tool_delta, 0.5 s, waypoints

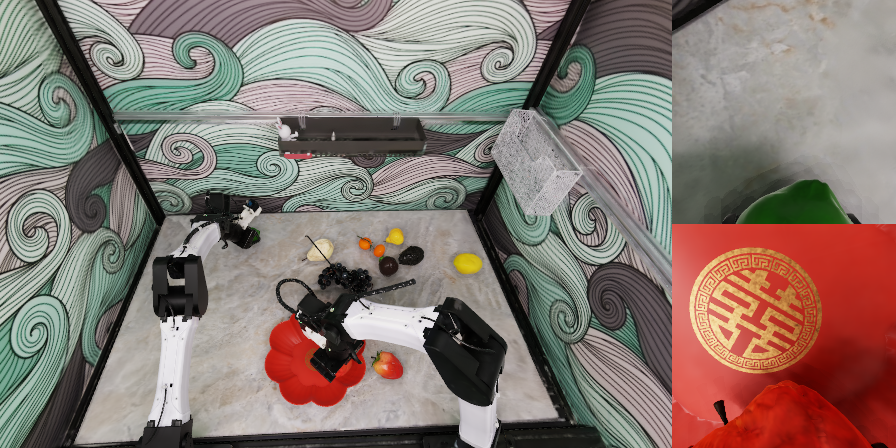R 18 843 321, -3 100 1, 66 1 75, 75. L -262 870 750, 36 78 52, 82 0 -57, 45. Camera 886, 2 73 68, 100 -2 0

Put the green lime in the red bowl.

R492500488498497499517 L538527432501497500455
